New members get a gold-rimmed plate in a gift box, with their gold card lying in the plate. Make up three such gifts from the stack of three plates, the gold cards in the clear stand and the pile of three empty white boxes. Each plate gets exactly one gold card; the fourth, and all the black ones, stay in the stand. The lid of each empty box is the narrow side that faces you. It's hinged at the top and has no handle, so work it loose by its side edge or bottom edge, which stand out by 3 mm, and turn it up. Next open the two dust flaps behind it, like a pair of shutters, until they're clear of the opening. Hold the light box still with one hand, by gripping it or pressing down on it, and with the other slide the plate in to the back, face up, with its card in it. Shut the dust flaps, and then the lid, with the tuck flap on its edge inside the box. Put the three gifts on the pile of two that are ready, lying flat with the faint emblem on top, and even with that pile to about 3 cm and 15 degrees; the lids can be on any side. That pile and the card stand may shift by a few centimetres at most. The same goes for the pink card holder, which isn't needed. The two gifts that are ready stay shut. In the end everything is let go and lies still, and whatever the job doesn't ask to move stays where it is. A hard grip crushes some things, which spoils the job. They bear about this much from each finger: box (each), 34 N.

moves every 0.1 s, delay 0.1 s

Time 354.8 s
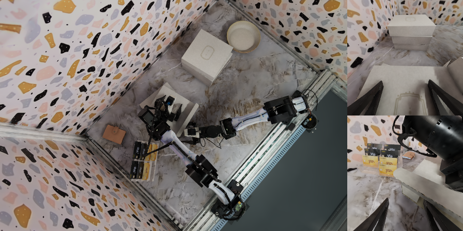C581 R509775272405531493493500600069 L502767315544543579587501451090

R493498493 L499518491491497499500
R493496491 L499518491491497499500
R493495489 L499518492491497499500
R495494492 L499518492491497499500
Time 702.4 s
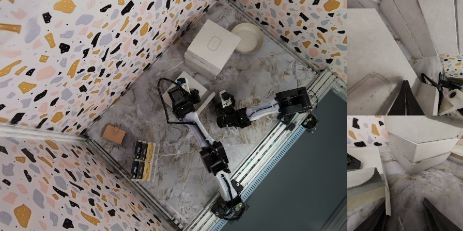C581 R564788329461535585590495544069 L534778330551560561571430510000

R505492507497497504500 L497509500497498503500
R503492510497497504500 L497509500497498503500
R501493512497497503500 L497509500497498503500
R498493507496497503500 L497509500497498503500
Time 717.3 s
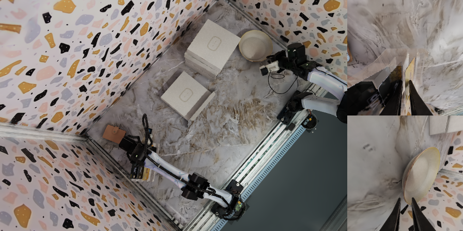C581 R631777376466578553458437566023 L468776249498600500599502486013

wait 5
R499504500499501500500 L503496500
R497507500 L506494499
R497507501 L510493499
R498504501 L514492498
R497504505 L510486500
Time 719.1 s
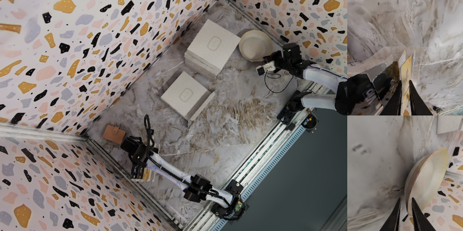C581 R629784378466579551457439566023 L470773248498600500599502486013

R498502505 L503503501
R499500504 L502504501
R500500503 L501504501
R500501502 L500503502
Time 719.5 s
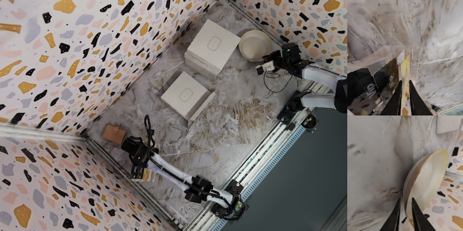C581 R628784379466578552457438566023 L471773247499600500599501486013

R500501502 L500503502
R500501502 L499502502
L499502502
L499502501
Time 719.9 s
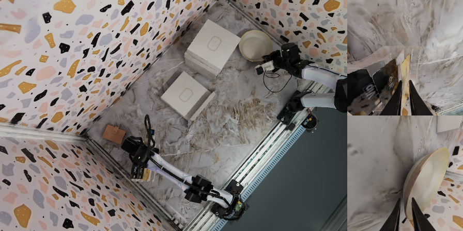C581 R628785379467579552458438567023 L471773248499600500599501486013

L499502501
L499502500
L499502500
L499502501
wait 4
L499502500500500500487
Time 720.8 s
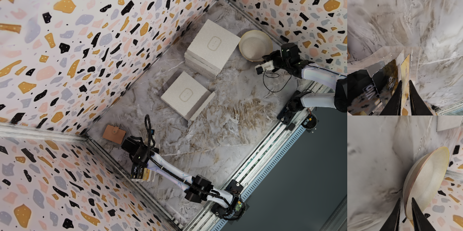C581 R628785379467579552459438567023 L471773248499600500599501486013

L499502500500500500486
hold
hold
hold
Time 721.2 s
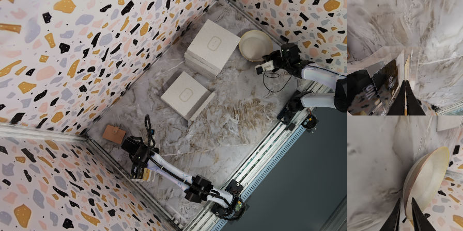C581 R628785379467579552459438567023 L471773248499600500599501486001

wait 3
L500495500
L501489500500501501500
L501482501501501502500
L502475500501501503500
L503464501503501506500
L504455501504501508500
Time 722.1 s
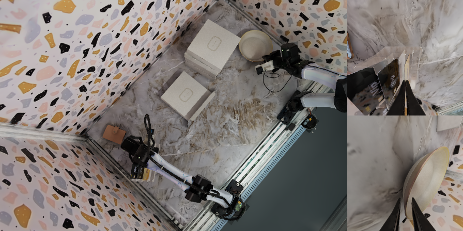C581 R628785379467579552459438567023 L470771248497600501599503486001

L505446500506500510500
L504435500507500513500
L503443500507500512500
L502457499505500509500
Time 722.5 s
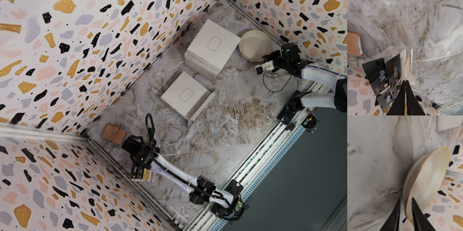C581 R628785379467579552459438567022 L471761249491600504598509486001

L503473499503500506500
L502481499502500504500
L502482499502500504500
L502482499502499504500
L502482499502500504500
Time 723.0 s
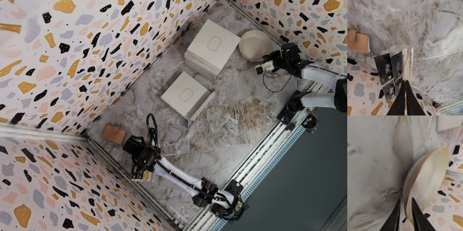C581 R628785379467579552459438567022 L472758249489599506598512486001

L502485499501500503500
L501492499
hold
L499502499
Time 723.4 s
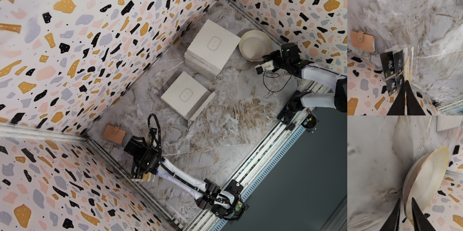C581 R628784379467578552459438567022 L473753249486599507598515486001

L498502500
L498502500
L498502500
L498502500
L498503500
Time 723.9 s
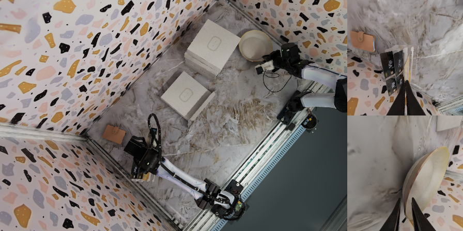C581 R628784379467578552459438567022 L472753249486599507598515486001

L499503499
L499505499
L499505499
R500500499499499500477 L500505499
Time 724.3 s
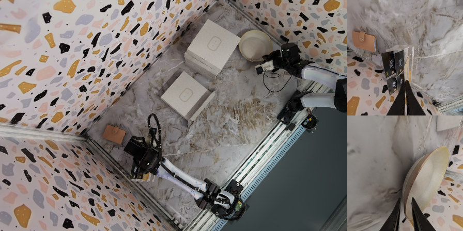C581 R628784380467578552459438567022 L472753249485599507598516486001

R500500499499499500477 L500504499
R501500499499500500492 L500505500
R500497502501500501495 L500504500
R500497502501500501495 L500504500
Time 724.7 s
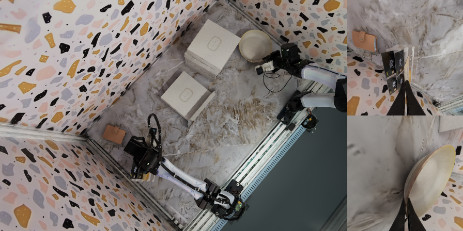C581 R628785379467579551458439567005 L472753249485599507598516486001

R500497502501500501495 L500503500
R499487502
R499476501
R499466502
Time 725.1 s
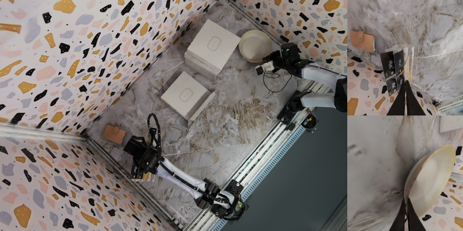C581 R629784378468581549457441568005 L472754249486599507598515486001

R498458504503500501495
R502459494504500501495
R508464481
R508477480
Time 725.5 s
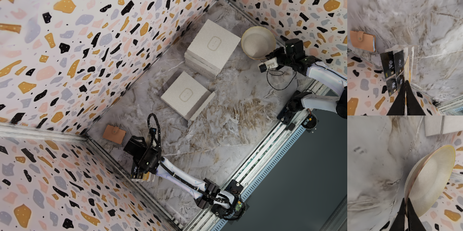C581 R629773376467579551457439567005 L472754249486599507598515486001

R510485474
R513491469500500499495
R515491466
R515494462500500499495
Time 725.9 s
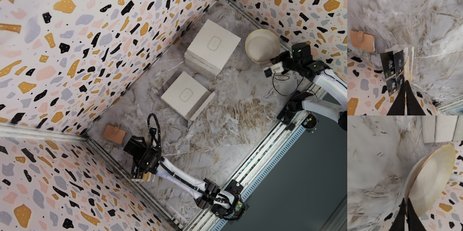C581 R632766367465578551456438565005 L472754249486599507598515486001

R513499459
R512503460498500498495
R509505459498500498495
R507506459498500498495
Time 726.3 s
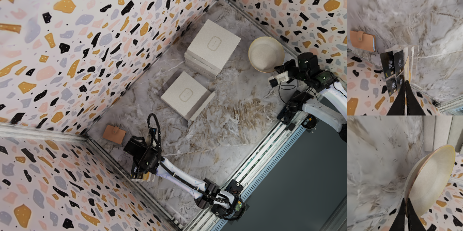C581 R634764354462578550453437562005 L472754249486599507598515486001

R505506462
R502507464498502498495
R501508466499504498495
R500506472500505498495
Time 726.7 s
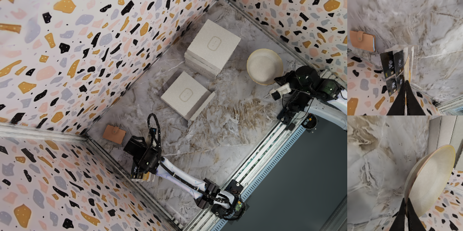C581 R631765337457580542444440557005 L472754249486599507598515486001

R498504477502508500495 L514500506502496497500
R496501483503511502495 L528500512504492494500
R491499484505511503495 L541499517506489492500
R492495496505513505495 L533489516507491495500
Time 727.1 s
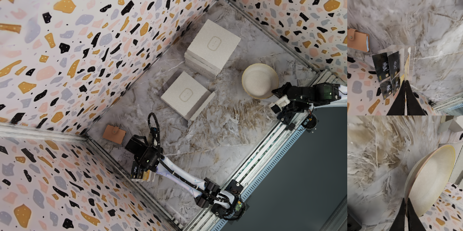C581 R629769323458584534434446553005 L478759250494600503599506491001

R489492497506513507495 L532479518510489497500
R484490494506511509495 L533478518511487497500
R479491483506505508495 L542483519510486494500
R482491490505506508495 L534485518509490496500
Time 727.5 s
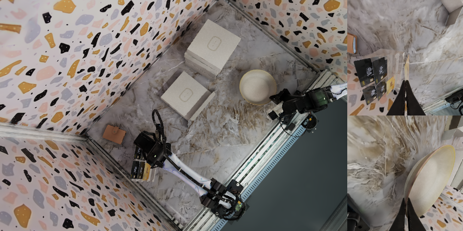C581 R626770316460585534433448553005 L489757254499600507600501502001

R480490490505506510495 L534486520510489495500
R477490487505505510495 L535487519510487494500
R473491480505501510495 L541487520511486493500
R477492487505502509495 L532485518510490495500
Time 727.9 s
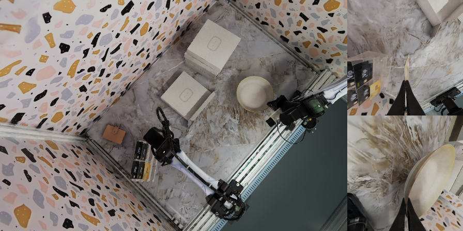C581 R622771308460586533431449552005 L500757259505599511599494513001

R475492488505502510495 L533484519510489495500
R473491486505501510495 L534486520511487494500
R469493479505500510495 L543488521511486492500
R474493486505500510495 L534487518510490494500
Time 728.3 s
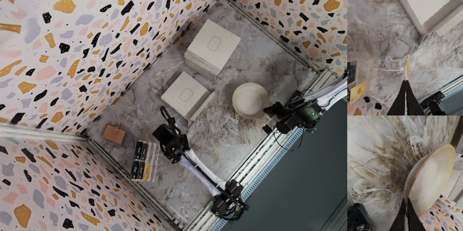C581 R617772300460586531430449549005 L510757263510598515596487523001

R473493487505501510495 L533485520511489494500
R470493487505501510495 L534486520511487494500
R465495482505499509495 L541488521511486492500
R471494488505500509495 L533487519510490494500
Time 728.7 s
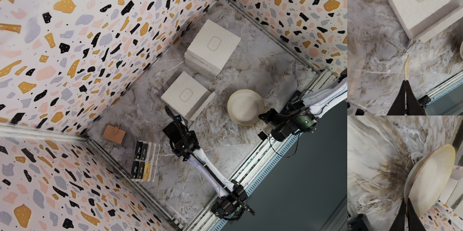C581 R610774293458586530429449548005 L521756267514597521592480533001

R470494489505499509495 L532486520511489493500
R467495488506499508495 L533487521511487492500
R462498485506499507495 L541488522511486491500
R469496491506499508495 L533486520510490493500
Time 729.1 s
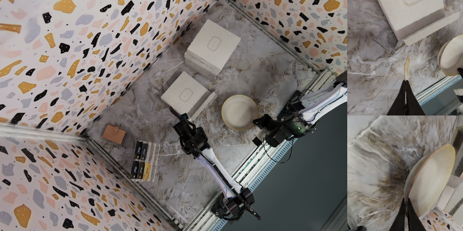C581 R603775286457586528428448547005 L532756272518595526587472542001

R468496492505500508495 L532485521511489493500
R466497493505500508495 L533486521511487492500
R460499490506500507495 L540488522512485491500
R467498495505501507495 L532486519511489493500
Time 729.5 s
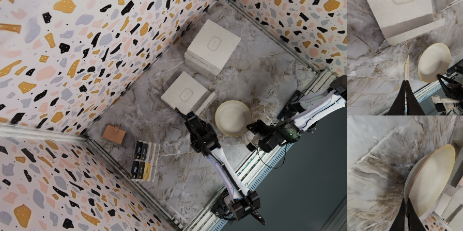C581 R594777281455585527427448545005 L543756276521593532579465550001

R467497495505501507495 L531485521512489493500
R465497495505501506495 L531485524512487492500
R460500492505501506495 L539487524512486490500
R468499496505501506495 L532485521511490492500
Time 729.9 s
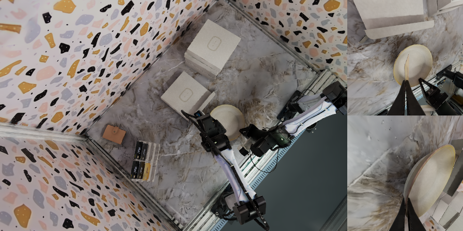C581 R585779276454585527427447544005 L554756281523590538571458557001

R480496502505501506495 L526494520512490493500
R489494508505502505495 L521504519512490494500
R492493509505503505495 L516505515510492495500
R492493509505503505495 L510506515510496497500
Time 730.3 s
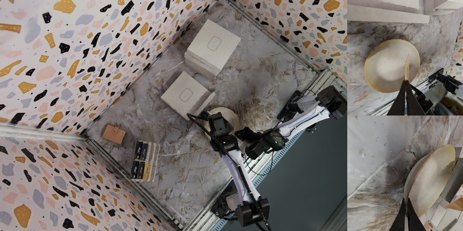C581 R582780274453585526427447543005 L562761283525587541562453562001

R492493510505503505495 L501503516511498500500
R493494510505503505495 L499508512510499501500
R493494510505503505495 L499503510508500501500
R494495509505502505495 L499502510508500501500
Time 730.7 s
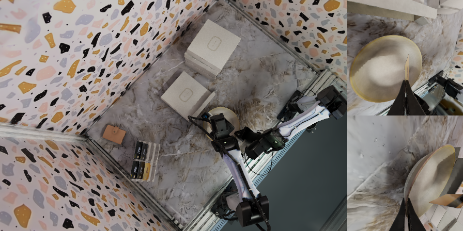C581 R582780274453584527428445543005 L563766284525586544560450563001

R495495507504502504495 L499501511508501501500
R496497505503501503495 L500504509507501501500
R498498502 L500504508506501501500
L500504508506501501500
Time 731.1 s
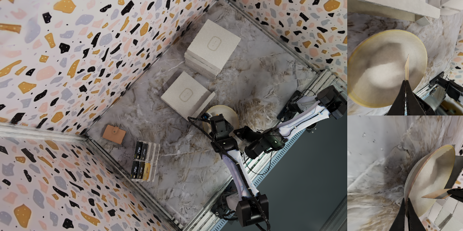C581 R580778276451581531431442542005 L562768285524585547560449562001

L500505508505501500500
L500506507505501500500
L500505507505502500500
L500502506505502500500
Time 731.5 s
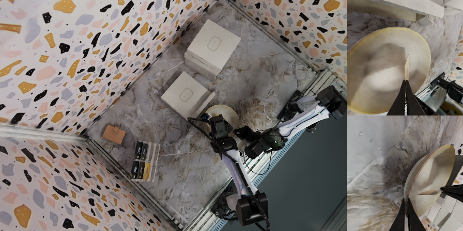C581 R580778276450581531431441542005 L562771285524585547560449562001

L500499507505502500500
L500497507505501500500
L500497506504501500500
L500498506504501500500
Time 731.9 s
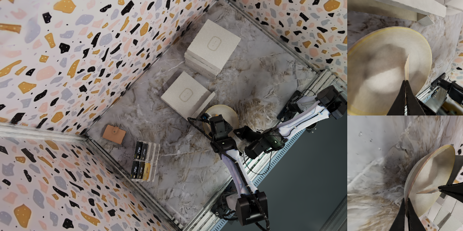C581 R580778276450581531431441542005 L562771285524585548560449561001

L500498505504502500500
L501498504503501500500
L501498503
L501498502
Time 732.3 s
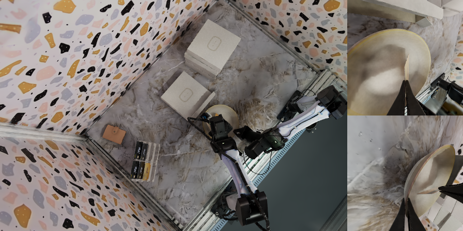C581 R580778276450581531431441542005 L562771286524584550560447560001

hold
hold
hold
hold
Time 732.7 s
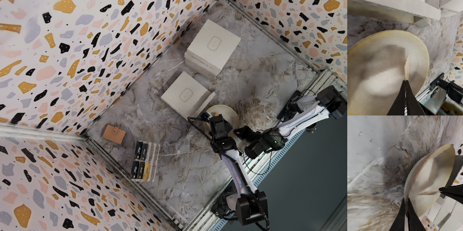C581 R580778276450581531431441542005 L562771286524583550560447559001

L500500500500501500516
L500500500500501500516
L500500500500501500512
hold
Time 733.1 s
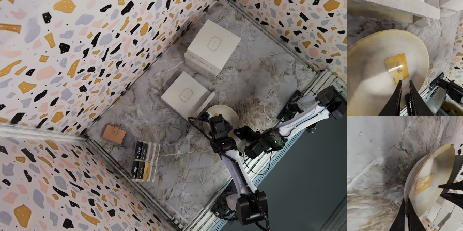C581 R580778276450581532431441542005 L563771286525583550561446559016

hold
hold
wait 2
L498489495
L496479491
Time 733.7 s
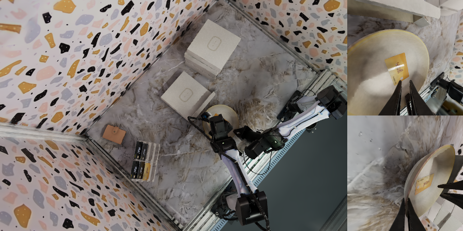C581 R580778276450581532431441542005 L563771286525583550561447558016

L494466486
L491452485
L491444484503499501500
L493444483
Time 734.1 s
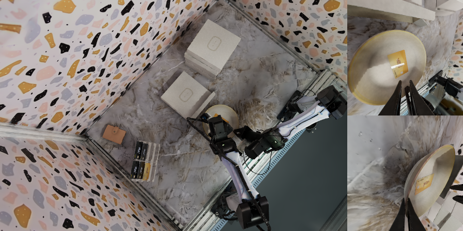C581 R580778276450581531431441542005 L560761284525583550561447558016

L496448481
L498464483
L488475495501502505500
L478482506502505510500
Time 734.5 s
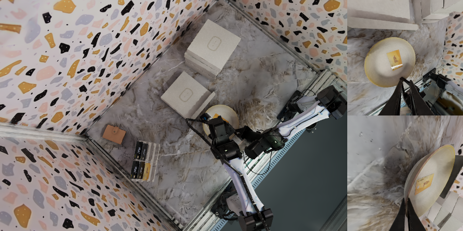C581 R580778276450581531431441542005 L559750281524583551562447557016

L476485511503505510500
L471496519504505513500
L470508521504505515500
L466512526505505517500
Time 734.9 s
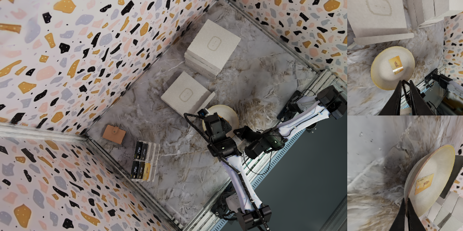C581 R580778276450581531431441542005 L553748286521583552570450551016

L461509533508505519500
L458505537510506520500
L458502539511506521500
L458502539511506521500
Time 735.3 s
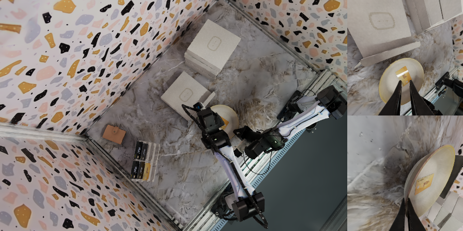C581 R580778276450581531431441542005 L544755295514583554579458544016

L458502539511506521500
L458502539511505521500
L457502539511505522500
L457501539511505522500
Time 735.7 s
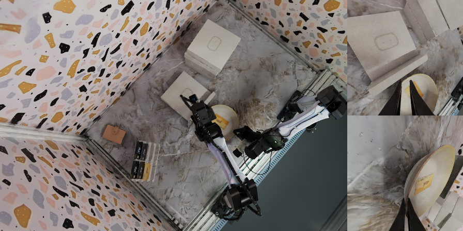C581 R580778276450581531431441542005 L535761305507581558588468535016

L456499539512505521500
L455499540512505521500
L455498540512505522500
L456498540512505522500
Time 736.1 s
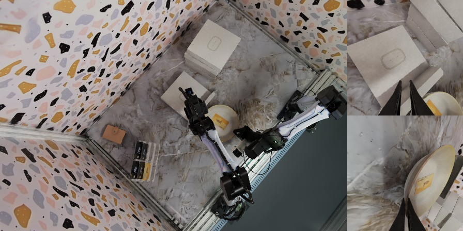C581 R580778276450581531431441542005 L526766315499577563594480526016

R497503504495502496495 L458501538511505521500
R494505506491503492495 L459503537511505520500
R493506507490504490495 L463501531510503518500
R490506511493502492495 L472504522509501514500
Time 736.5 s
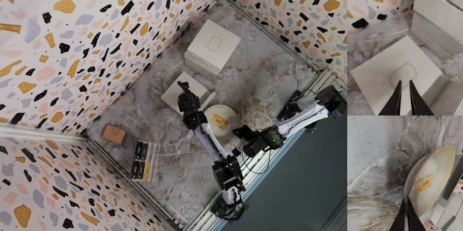C581 R578779278454585527431447549005 L517773325494573568598492517016

R491506510496499494495 L480505514508499510500
R494505508498498495495 L484501510507498508500
R496503504499498497495 L487506506505498506500
R497501500499497498495 L488510503503497505500
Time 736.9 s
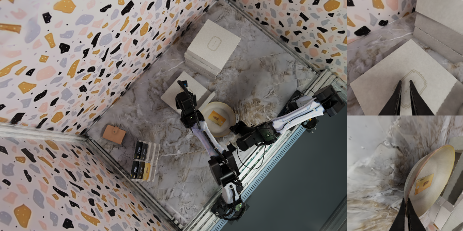C581 R576780281459588525429452552005 L515776328492569572599496515016

L489511502502497504500
L489508501502497503500
L489505501503497503500
L490508499502497503500
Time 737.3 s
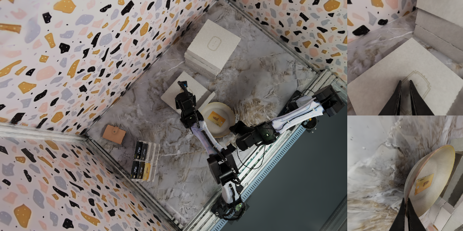C581 R576780280459588524428453550005 L515778329491568573599497515016

L491511497501497502500
L492514496500497502500
L492516494499497501500
L492516494498497501500
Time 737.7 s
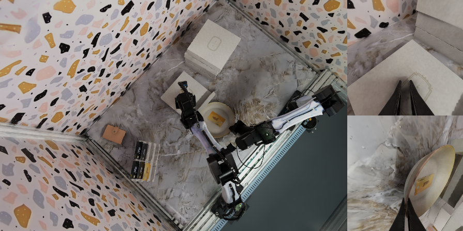C581 R576780281460588524427453550005 L514778329490565575599499514016

L493516493497497500500
L493516493497496500500
L493516493497496500500
L493516493497496500500
